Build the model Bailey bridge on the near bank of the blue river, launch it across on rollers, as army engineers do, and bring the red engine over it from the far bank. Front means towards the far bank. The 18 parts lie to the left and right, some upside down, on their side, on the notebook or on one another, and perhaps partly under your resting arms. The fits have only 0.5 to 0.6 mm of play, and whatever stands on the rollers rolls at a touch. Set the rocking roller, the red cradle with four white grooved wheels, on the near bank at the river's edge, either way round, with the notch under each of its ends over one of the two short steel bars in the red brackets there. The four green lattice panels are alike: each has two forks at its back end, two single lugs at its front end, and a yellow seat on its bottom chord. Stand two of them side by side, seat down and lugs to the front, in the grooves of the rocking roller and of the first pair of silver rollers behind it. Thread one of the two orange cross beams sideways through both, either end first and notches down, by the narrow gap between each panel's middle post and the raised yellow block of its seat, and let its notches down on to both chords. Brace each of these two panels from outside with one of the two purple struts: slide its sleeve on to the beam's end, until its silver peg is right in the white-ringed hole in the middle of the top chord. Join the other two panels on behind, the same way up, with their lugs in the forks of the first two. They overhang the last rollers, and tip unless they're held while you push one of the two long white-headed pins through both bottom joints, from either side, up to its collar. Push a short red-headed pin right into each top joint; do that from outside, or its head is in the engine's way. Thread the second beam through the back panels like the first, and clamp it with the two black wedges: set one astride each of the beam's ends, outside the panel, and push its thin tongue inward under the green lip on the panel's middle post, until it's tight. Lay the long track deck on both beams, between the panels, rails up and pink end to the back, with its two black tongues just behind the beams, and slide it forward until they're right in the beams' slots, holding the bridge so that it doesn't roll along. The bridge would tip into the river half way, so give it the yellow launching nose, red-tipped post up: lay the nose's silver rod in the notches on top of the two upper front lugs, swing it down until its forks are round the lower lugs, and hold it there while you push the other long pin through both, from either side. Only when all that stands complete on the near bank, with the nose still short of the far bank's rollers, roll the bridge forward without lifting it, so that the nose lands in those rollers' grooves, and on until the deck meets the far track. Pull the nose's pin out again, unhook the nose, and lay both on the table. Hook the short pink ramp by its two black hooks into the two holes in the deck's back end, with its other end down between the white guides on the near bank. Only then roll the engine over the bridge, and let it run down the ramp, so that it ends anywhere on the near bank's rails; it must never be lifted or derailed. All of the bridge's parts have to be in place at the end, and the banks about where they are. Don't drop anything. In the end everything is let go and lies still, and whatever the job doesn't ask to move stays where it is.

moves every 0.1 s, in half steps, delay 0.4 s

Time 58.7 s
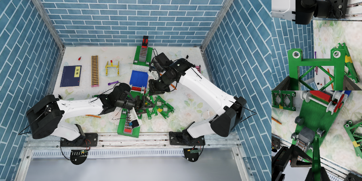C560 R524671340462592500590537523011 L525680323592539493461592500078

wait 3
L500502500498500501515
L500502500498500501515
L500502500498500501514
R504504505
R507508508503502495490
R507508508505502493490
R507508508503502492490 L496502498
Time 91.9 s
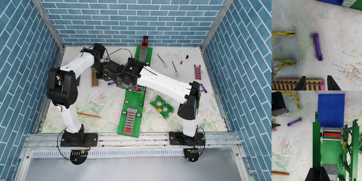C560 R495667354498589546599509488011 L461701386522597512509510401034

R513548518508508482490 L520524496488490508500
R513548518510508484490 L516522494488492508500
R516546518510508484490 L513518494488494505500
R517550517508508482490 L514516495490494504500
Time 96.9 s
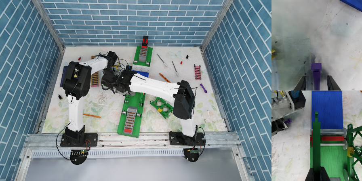C560 R495682356509586550599500483011 L469720388514599504524501403034

R497502503 L500500500499500498486
R498504501 L500500500500500500492
L500500500498500501492
L500500500498500501492
hold
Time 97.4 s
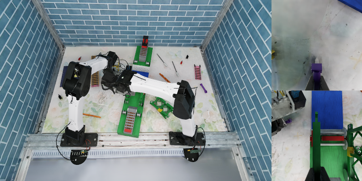C560 R495682356509586550599499483011 L469720388514599504524500403009

hold
hold
hold
R500504497498500501520
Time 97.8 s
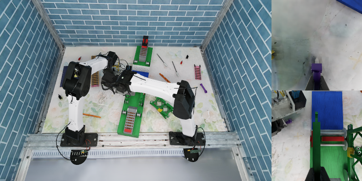C560 R495682356509586551599499484011 L469720388514599504524500403009

R500504497498500501520
R499502498498500501516
R497492500
R498490501
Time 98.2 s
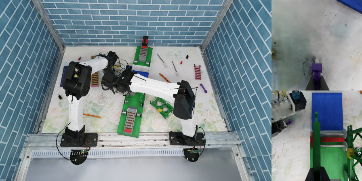C560 R495682357509585552599500483012 L469721388514599503524500403009

R500490500
R498490501
R498490501
R497490503
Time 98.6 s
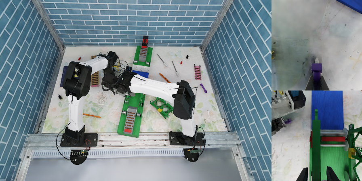C560 R495684356509586551599500484030 L469721387514599503524499403009

R500494500
R504494499502502499500
R510494494499502496500
R511482485
R513472478498502494500
R511476479
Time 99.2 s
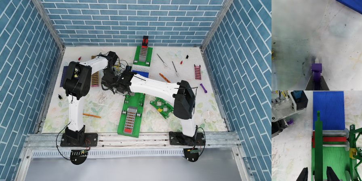C560 R494683357508586551599501484030 L469721387514599503524499403009

R508478479
R505482482500502497500
R504480483
R501482486
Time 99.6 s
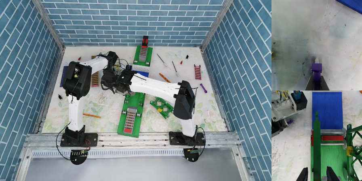C560 R494680355508586551599500483030 L469721387514599503524499403009

R502484487
R502486487502500499500
R502490487
R504494489
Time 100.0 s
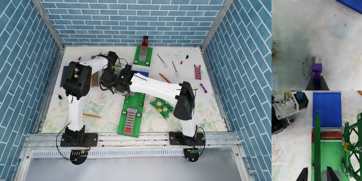C560 R494676353508586551599501484030 L469721387514599503524499403009

R503494492
R505498496
R506502498
R506504498
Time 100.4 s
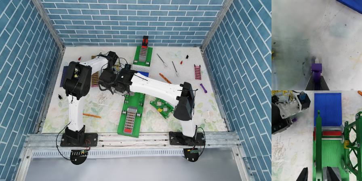C560 R493674352507586551599502484030 L469721387514599503524499403009

R503504497
R503504497
R503502500
R501502502
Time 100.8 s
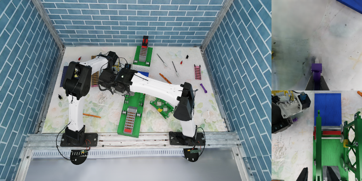C560 R493673351507586551599502484030 L469721387514599503524499403009

R501502504
R500502503
hold
hold
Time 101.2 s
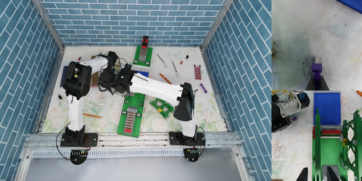C560 R494673350507586551599501484030 L469721387514599503524499403009

hold
hold
hold
R511494501
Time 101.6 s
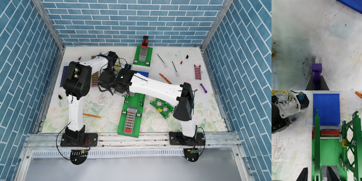C560 R494673351508586551599501484030 L469721387514599503524500403009

R521488503497500497500
R530470498
R537454491497498500500
R513450478498486507500
R492454470496476511500
R475468466493462514500
R460486460491452514500
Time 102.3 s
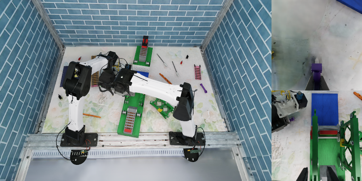C560 R495672350510586551599498484030 L469721387514599503524500403009

R453502461491446514500
R450510464491444514500
R446514465492442515500
R441510466495440518500
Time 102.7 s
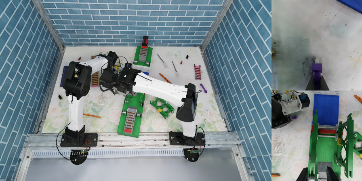C560 R495668348504586550600499493030 L469721387514599503524500403009

R438508466497438521500
R436506466498438523500
R433506469501438523500
R430504468503438524500
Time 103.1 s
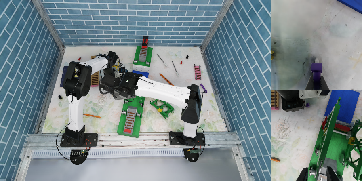C560 R490673343492589546599500516030 L469721388514599503524500403009

R430506468505438524500
R429506467508438527500
R429504467509436529500
R426502467511436530500
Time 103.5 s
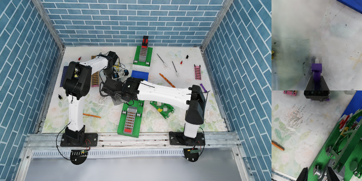C560 R483679340479589540591504541030 L469721388514599503524500403009

R421500468515438532500
R419500468516438534500
R417506466519438534500
R416512467519440534500
